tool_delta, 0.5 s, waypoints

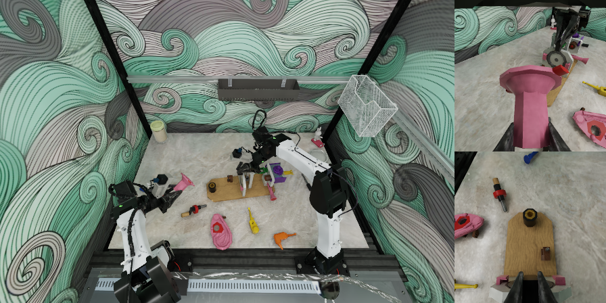R 54 699 482, -71 70 -10, -14 -1 99, 16. L -203 667 365, 67 36 65, 70 -1 -71, 35. Camera 861, 0 76 65, 100 0 0

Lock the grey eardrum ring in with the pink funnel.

R500500501500500500484 L504493543497495518465
